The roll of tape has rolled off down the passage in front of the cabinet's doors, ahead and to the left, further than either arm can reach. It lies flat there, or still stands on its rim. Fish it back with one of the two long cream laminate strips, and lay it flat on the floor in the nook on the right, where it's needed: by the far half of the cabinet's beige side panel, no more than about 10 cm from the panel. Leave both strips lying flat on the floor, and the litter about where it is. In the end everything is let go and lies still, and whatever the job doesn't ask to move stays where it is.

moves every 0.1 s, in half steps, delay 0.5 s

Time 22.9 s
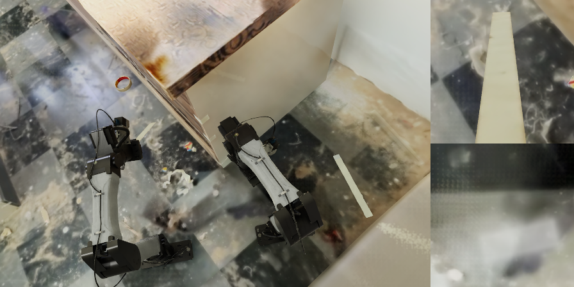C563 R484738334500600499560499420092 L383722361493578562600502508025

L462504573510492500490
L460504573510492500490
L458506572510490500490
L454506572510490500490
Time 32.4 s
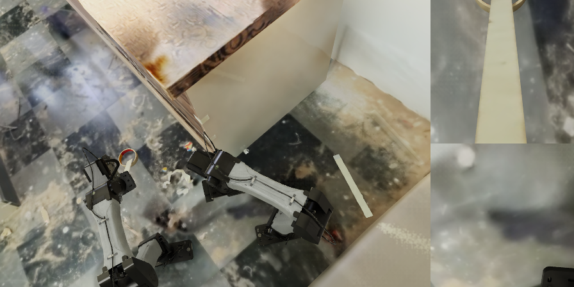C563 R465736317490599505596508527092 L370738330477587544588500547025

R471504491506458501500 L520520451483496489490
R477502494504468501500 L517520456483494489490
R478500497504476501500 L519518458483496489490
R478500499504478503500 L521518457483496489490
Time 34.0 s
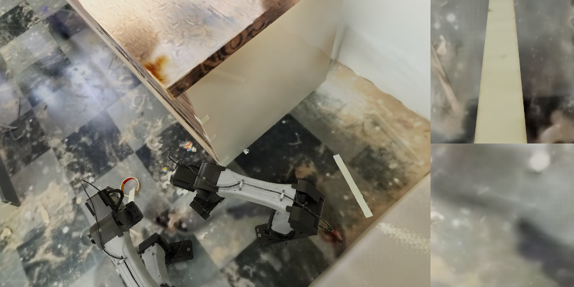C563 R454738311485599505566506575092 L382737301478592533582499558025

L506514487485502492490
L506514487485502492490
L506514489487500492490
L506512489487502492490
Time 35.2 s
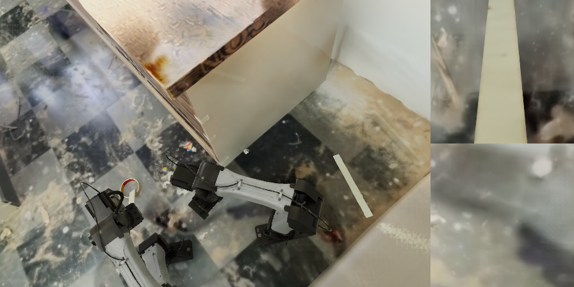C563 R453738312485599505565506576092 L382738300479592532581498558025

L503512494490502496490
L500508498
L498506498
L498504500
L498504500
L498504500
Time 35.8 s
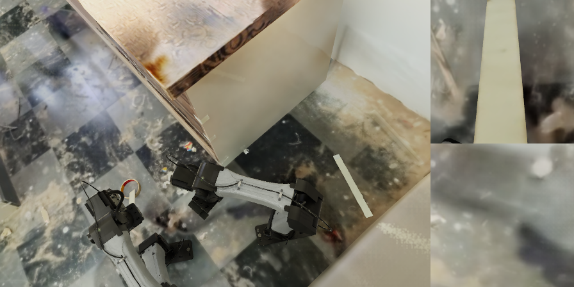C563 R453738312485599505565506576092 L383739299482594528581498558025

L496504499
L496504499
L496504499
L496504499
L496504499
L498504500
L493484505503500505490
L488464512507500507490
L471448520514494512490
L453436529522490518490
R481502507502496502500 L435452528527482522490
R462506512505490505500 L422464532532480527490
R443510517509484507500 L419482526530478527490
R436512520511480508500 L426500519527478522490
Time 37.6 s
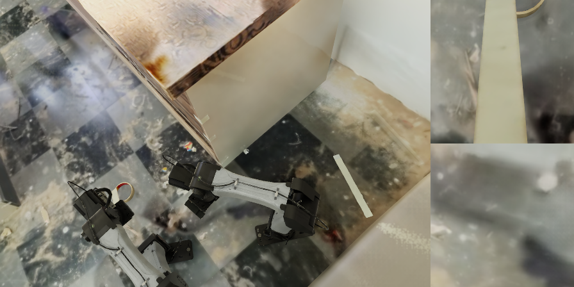C563 R446739313480598506561507579092 L370736301468590529571503571025

R433514524513480508500 L433516516523482522490
R433514524513482508500 L433518514523482522490
R433516524513484508500 L436522510523484522490
R433518524513484508500 L438522508521486522490
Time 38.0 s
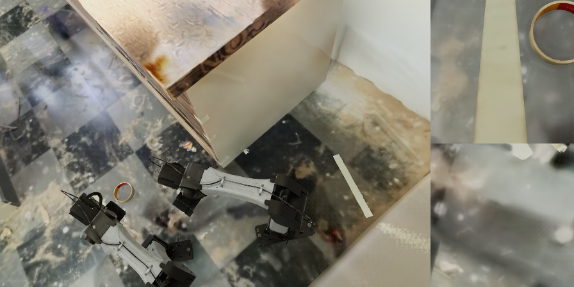C563 R435741317473596509554508584092 L358740302456585529561504579025

R433518524513486508500 L440526507521488522490
R433520524511486510500 L440526507519488521490
R431520524511488510500 L443528505519490521490
R433522524509490509500 L442528507519490521490
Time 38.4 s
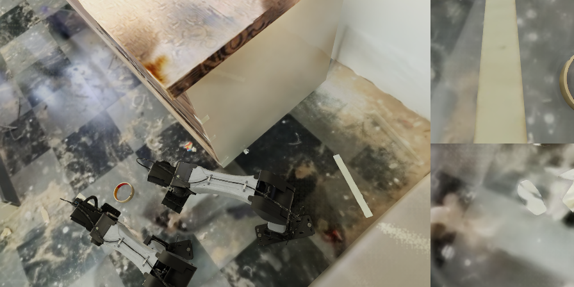C563 R422743321465593511545506589092 L347748303444577530551504586025

R431522524509490509500 L442528507517492521490
R432524522509492509500 L442524511517494519490
R432524522507492509500 L443522515516496517490
R434526522507494509500 L443522517514498514490
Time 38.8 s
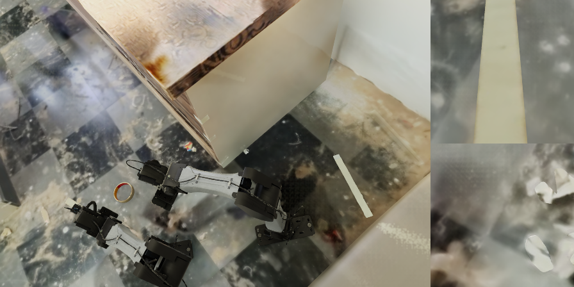C563 R409746325456589514537504593092 L337757302435570529544503590025

R432526522507494509500 L444522522512500512490
R436526520505496509500 L450522522509500507490
R457522514503496507500 L465512519508502503490
R466520509501498504500 L467510517508502503490
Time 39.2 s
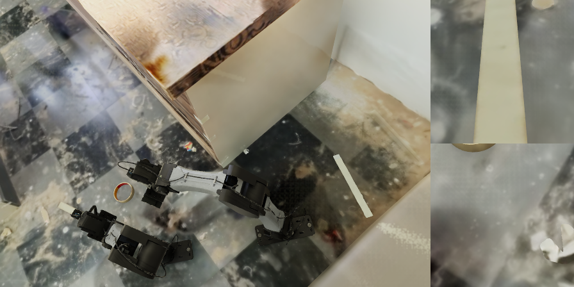C563 R396749329449584516533502595092 L329767302428563528538503592025

R466514509501498504500 L467506519508502503490
R464514509501498506500 L467508519506502503490
R470516507 L469500517508502503490
R481516503 L473496516507504505490
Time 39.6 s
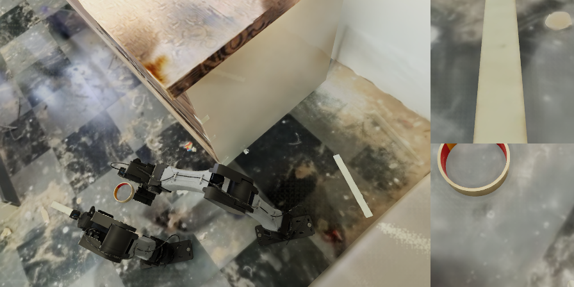C563 R384753333443580518530500595092 L320773304423557529536502593025

R483512503500498502500 L477498517506504503490
R483510503 L477502515506504503490
R483510503499498504500 L477504515504504501490
R483512503 L482510513
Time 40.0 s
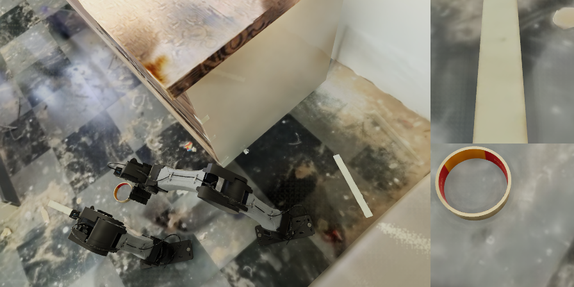C563 R378755334440577519529499596092 L316777306423557528536501593025

R483514503 L482510513
R488514502 L488510512
R494512501 L493510509
R498508500 L499510508
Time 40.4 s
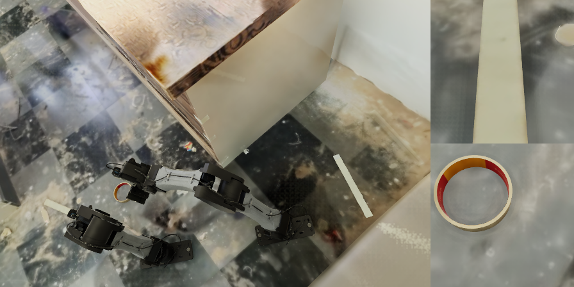C563 R375756335438576519529499596092 L314777307422555529535501594025

R498506500 L499510508
R500508500 L499510506
R500508498 L499510506503504496490
R500510498 L499510508
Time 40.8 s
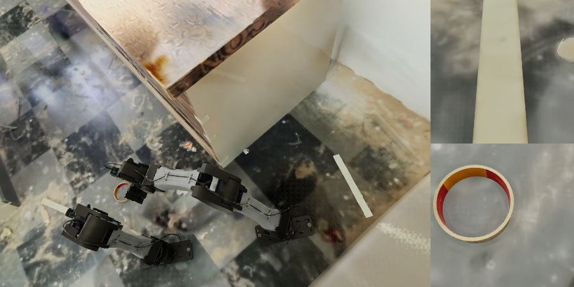C563 R373757336438576519529499596092 L311777308421553529535501594025

R500510500 L499510506503504496490
R500510500 L501510506503504496490
R500510498 L501510506503504496490
R500510500 L501510506503506496490
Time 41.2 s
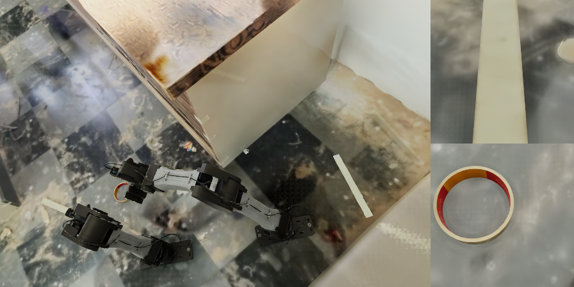C563 R373757336437576519529499596092 L311777308421553529535501594025

R500510500 L501510506501504496490
R500510500 L501510506501504496490
R500510498 L501510506501504496490
R486524498 L501510506501504496528
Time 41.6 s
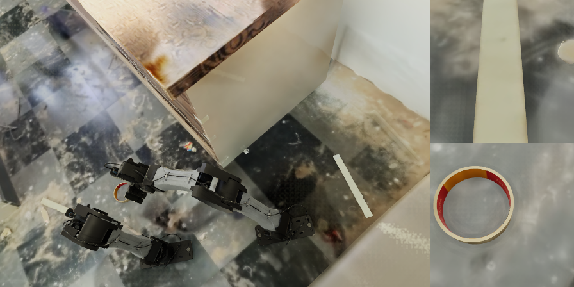C563 R373757336437576519528499596092 L311777308420553529535501594025

R470538495500498500500 L501510506501504496528
R455554491 L501492506503506496522
R451564488 L504474513503510494500
R447564490498498498500 L502450511503508496500
R446562494 L494426509506508503500
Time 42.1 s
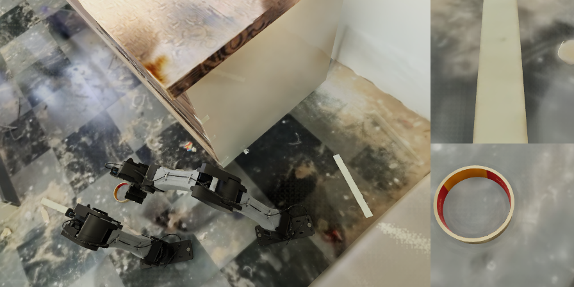C563 R372757336437576519528499596092 L311777308420553529535501594027

R446552498 L474410498509502509500
R445548499500500500500 L455396487510498516500
R449538504 L435388478512494524500
R452532509 L425386474514492528500
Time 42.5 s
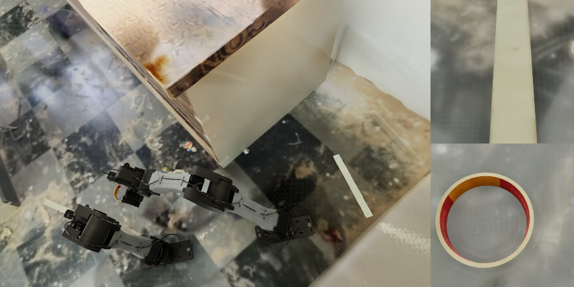C563 R365765334437575517526499597092 L312777306422557525532502595051

R460528510 L426400466512490526500
R462524510 L431406465510490524500
R479518507 L429406462510490524500
R493514503 L431406465510492524500
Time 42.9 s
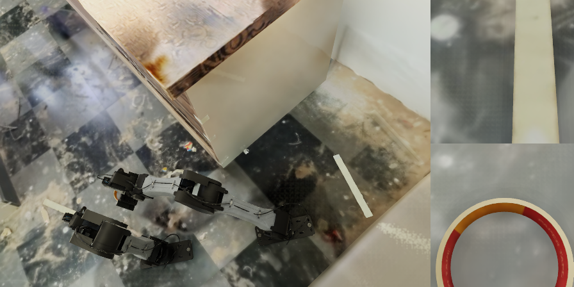C563 R354774333436575516524499597092 L314775300427565520528502596051

R504512501 L438412480508496524500
R506510501 L445418487508500524500
R506510501 L449422490509500522500
R506510501 L448424486507500521500
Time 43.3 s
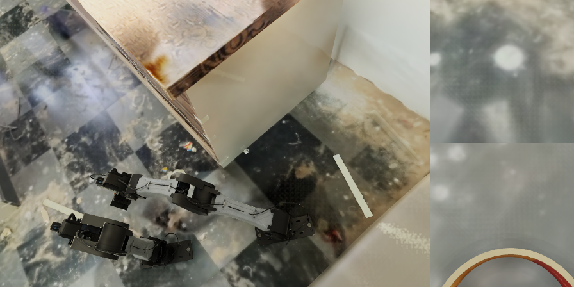C563 R347777335435575516523499597092 L308770291424564512518502598051

R506510501 L449426492507500521500
R506512501 L454430497507502521500
R506510501 L458434499507504519500
R504510501 L458436497507502519500
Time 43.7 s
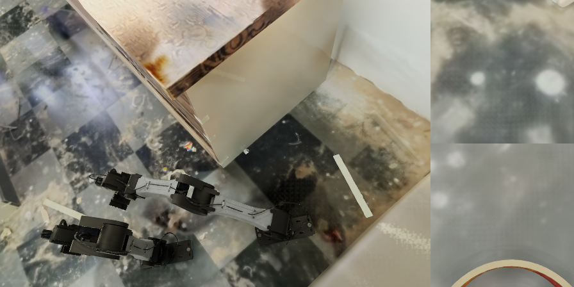C563 R346777335435574516523499597092 L304767285423563506510502599051

R504510501 L454434497507502519500
R504510501 L454432497507502519500
R506512501 L456434499507504521500
R506512501 L459434504507504521500
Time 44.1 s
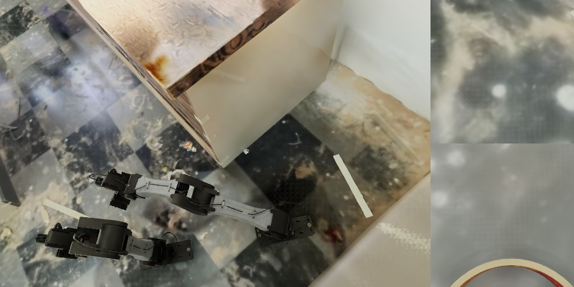C563 R346777335435575516523499597092 L301765281422562504506502600051

R506512501 L462438508507506521500
R506512501 L462436510507506521500
R506512501 L462436510507506521500
R506512501 L462436510507506521500
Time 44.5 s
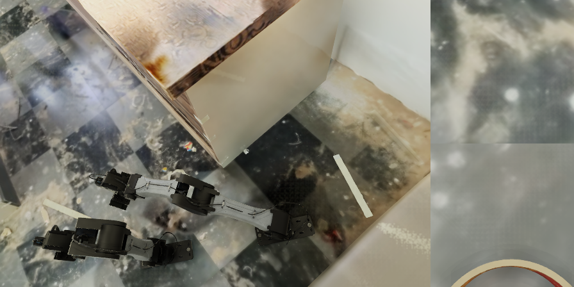C563 R346777335435575516523499597092 L300764279422563502504502600051

R506512501 L462436510507506521500
R504512501 L462436510507506521500
R504510501 L470444511505506519500
R502508500 L482462509504506511500
L493476507503504507500
L493478503501502506500
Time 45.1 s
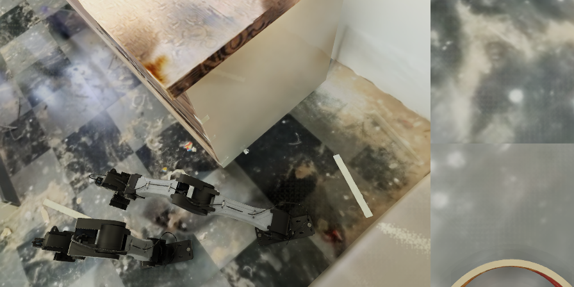C563 R346777335435575516524500597092 L299764278422562501503502600051

L495482503
L496482501
L495482503
L495482503
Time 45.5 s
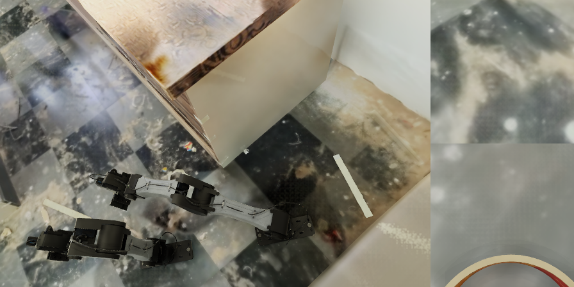C563 R346778335436575516524500597092 L296759279418557504505500600051

L495482503
L495482503
L495482503
L496482501
L498484502
L498488502
L500492502
L500492502
L500492502
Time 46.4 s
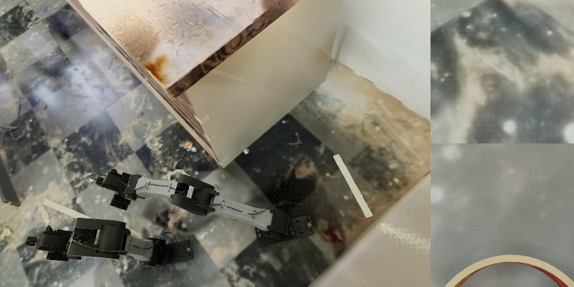C563 R346778335437576516525500597092 L295758279418557504505500600051

L498494502
L498494502
L500494502
L500496502
L500496502
L500496502
L500496502
L500496502
L500496502
L500496502
L500496502
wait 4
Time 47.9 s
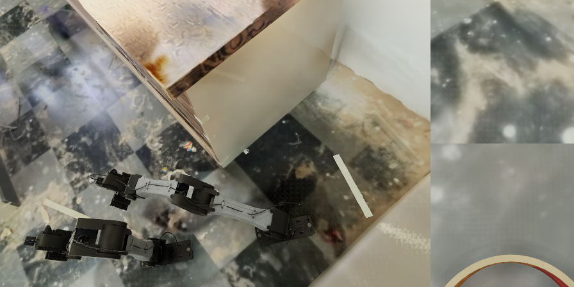C563 R346778335437576516525500597092 L295757279417556504505500600051

R500500500500500500495
R500500500500500500495
R500500500500500500490
R500500500500500500490
R500500500500500500490
R500500500500500500495
R500500500500500500495
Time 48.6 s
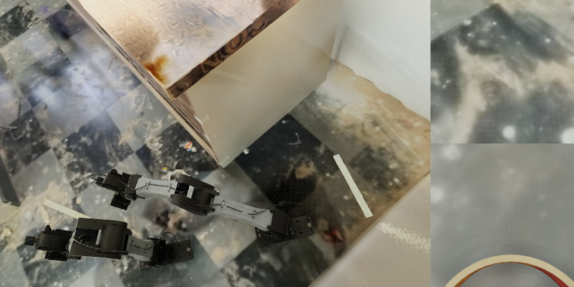C563 R346778335437576516525500597089 L295757279417556505505500600051

R500500500500500500495
R500502500500500500505
hold
hold
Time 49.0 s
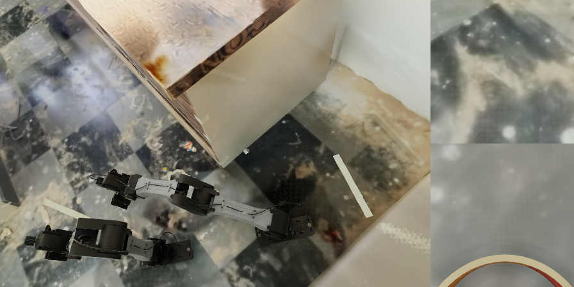C563 R346778335437576516525500597084 L295757279417556505506500600051

R506482499
R515462496
R523438494
R534414491
R542394490500500502500
R544378491
R554382488501502506500
R565398488500502502500
R577422486498502498500
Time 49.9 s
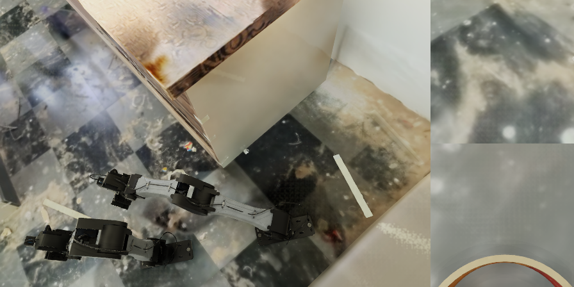C563 R350777334440578516525500597084 L295757279417556505506500600051

R581438486498502498500
R585446487498502498500
R585446489498502498500
R583444489498502498500
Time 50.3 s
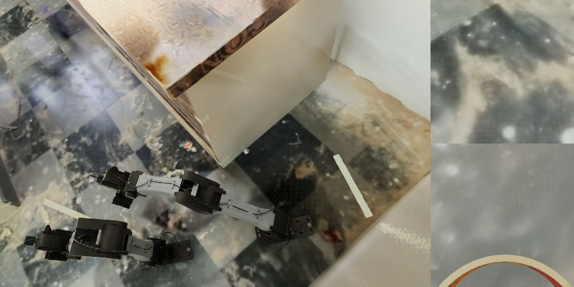C563 R356767333441579515525500597084 L295757279417555505506500600051

R585444489498502498500
R585448487498504498500
R587450487498504498500
R589454490498504498500
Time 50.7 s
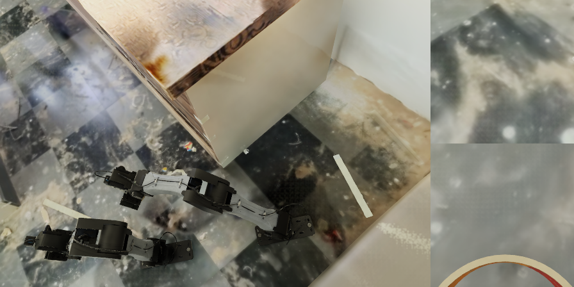C563 R369762329445583514525500597084 L295756279417555505506500600051

R588456492498504498500
R588458492499504496500
R590460492499504496500
R590462494498504498500
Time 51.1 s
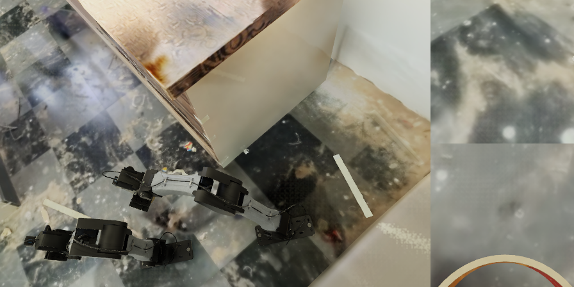C563 R382758326450585513525500597084 L295756279417555505506500600051

R590464494498504498500
R590466494499504496500
R591470490499504496500
R590472492499506496500
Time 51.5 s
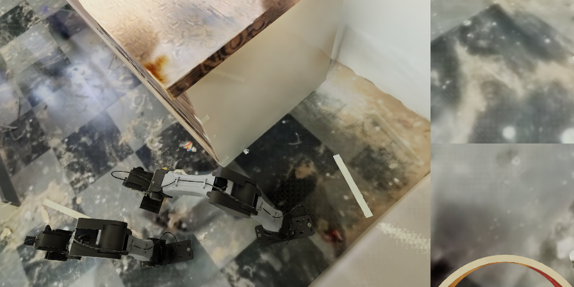C563 R395754323455588512526500597084 L295756279417555505506500600051

R592474492497510495500
R592476496495514495500
R591478498495518493500
R591480500495524493500
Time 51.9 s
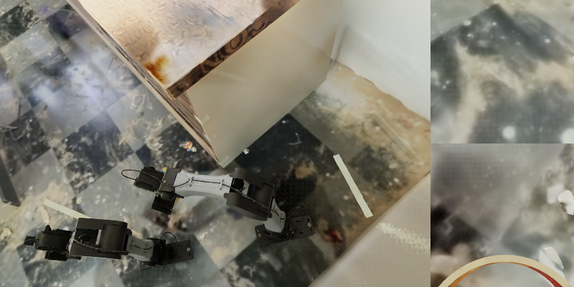C563 R408751320459591511527500596084 L295756279417555505506500600051

R589482500493526493500
R591484502493532493500
R593488502491536493500
R592490504491540491500
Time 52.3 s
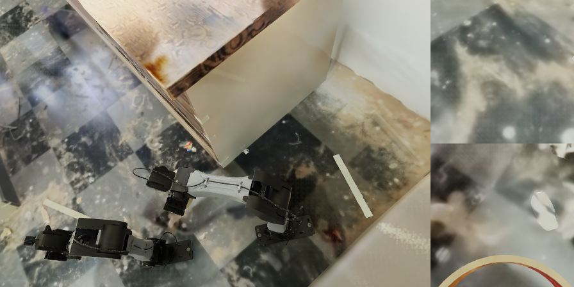C563 R424747318466594510532501595084 L295756279417555505506500600051

R592492506489544490500
R592494508489548490500
R592496506489550490500
R592496506489552490500
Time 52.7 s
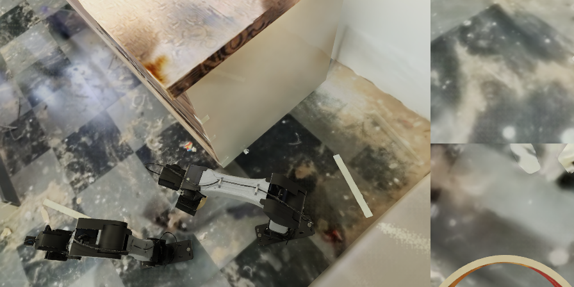C563 R436745317473596510542503591084 L295756279417555505506500600051

R590496508489552490500
R589498512489552492500
R589500516491552493500
R586500522492550497500
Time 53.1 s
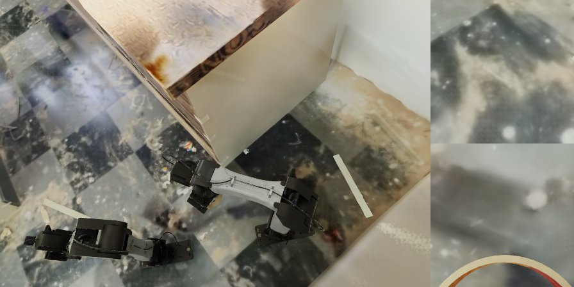C563 R450743318484598508561504579084 L295756279417555505506500600051

R581502525494548499500
R576504530498546500500
R574506532498542502500
R571506536500540502500
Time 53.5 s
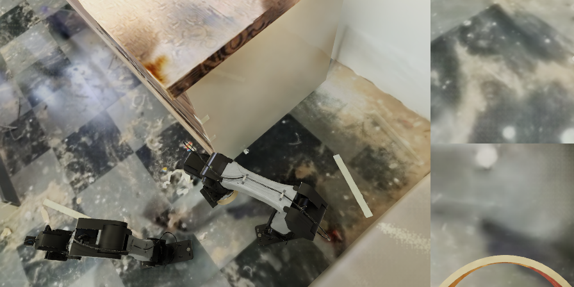C563 R464742320493600506581502559084 L295756279417555505506500600051

R571506538502538502500
R567508537502532502500
R567510539504530503500
R562512544508524503500
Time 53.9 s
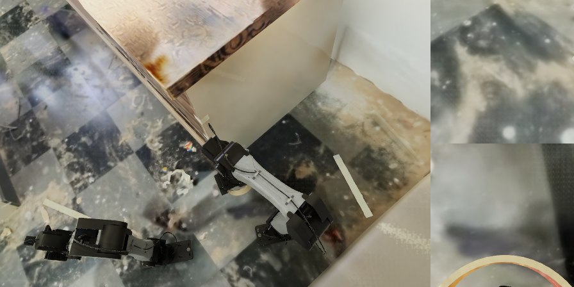C563 R476741327496600506594502534084 L295756279417555505506500600051

R560516546508520501500
R558522546508514499500
R556528545510510500500
R555530547512504498500
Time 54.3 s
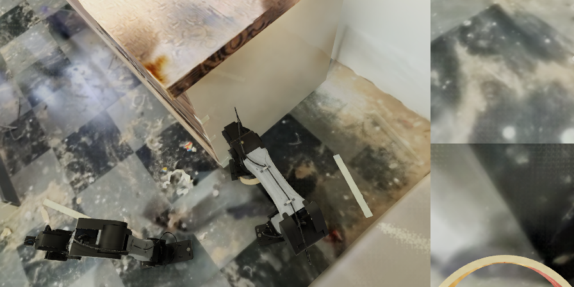C563 R487741335498600507600502509084 L295756279417555505506500600051

R556530545513500496500
R554532545513498494500
R554532545513498494500
R554534543513498494500
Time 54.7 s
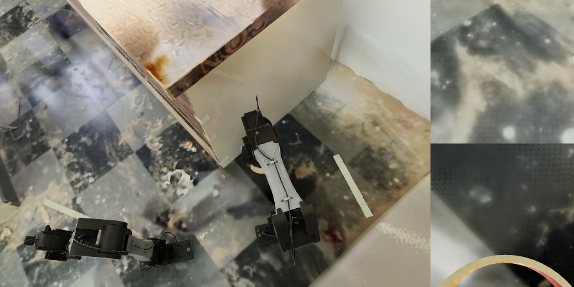C563 R497742345498599514600503494084 L295756279417555505506500600051

R556534543511500494500
R554534543511500494500
R552532543513500494500
R552532541513498496500
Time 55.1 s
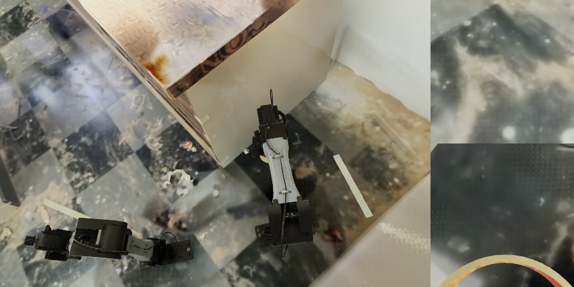C563 R506746357500597525599503489084 L295756279417555505506500600051

R552532541513500496500
R550534542513500496500
R546534542512500498500
R546534540512500498500
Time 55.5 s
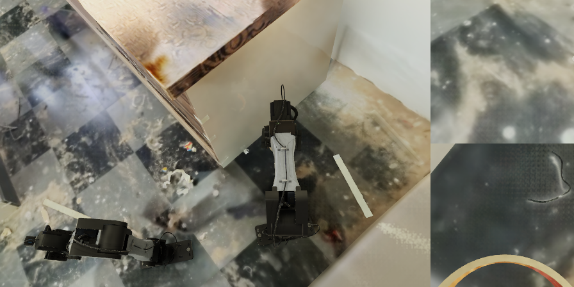C563 R514750367503594533599502486084 L295756279417555505506500600051

R546534540512500498500
R544534541512498498500
R546534542512500498500
R546532542512500500500
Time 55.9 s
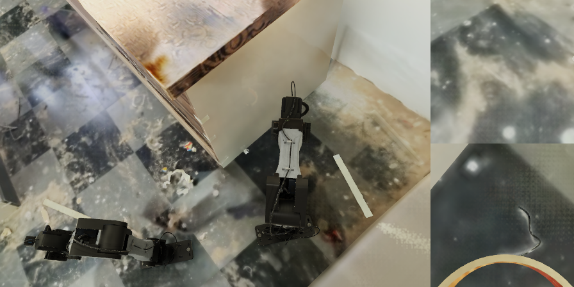C563 R524754378508590543598499483084 L295756279417555505506500600051

R546528544514500498500
R545522548516500499500
R546518552516500499500
R542518553516500499500
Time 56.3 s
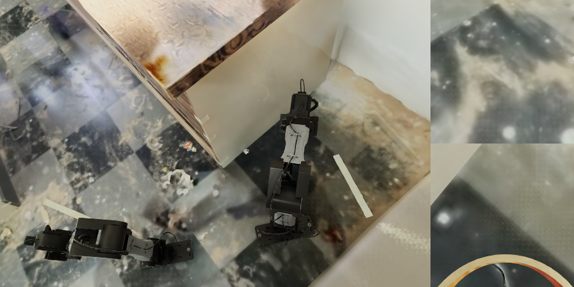C563 R532758387511586550598499480084 L295756279417555505506500600051

R540516557517500497500
R530520551514498498500
R523522544511498498500
R517512531508498499500
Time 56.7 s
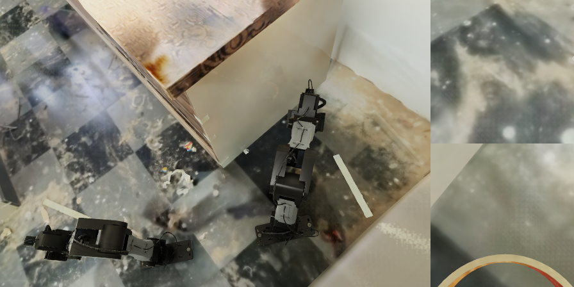C563 R540765396514582556597499477084 L295756279417555505506500600051

R512508526506498499500
R510504526508498499500
R510506526508498499500
R507506519506498499500
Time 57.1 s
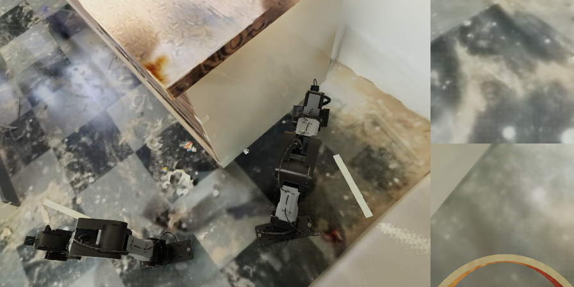C563 R545771405516578561597499476084 L295756279417555505506500600051

R505502517506498499500
R505496517506498499500
R505496517506498499500
R505498517506498499500
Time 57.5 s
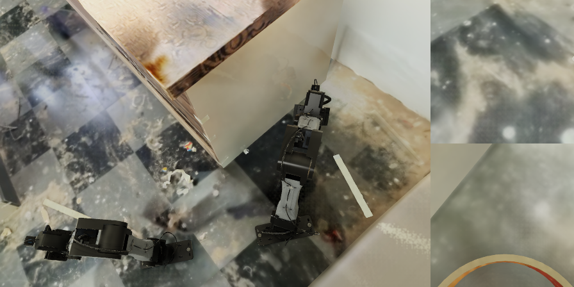C563 R547775408516577561597499476084 L295756279417555505506500600051

R506502515
R504502511
R501502504
hold
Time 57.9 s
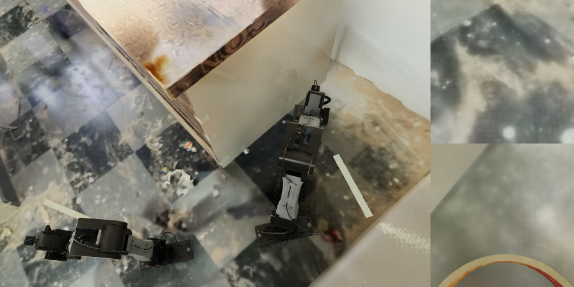C563 R547778410516577561597499476084 L295756279417555505506500600051

hold
hold
R500502500502500500514
R500502498500500500509
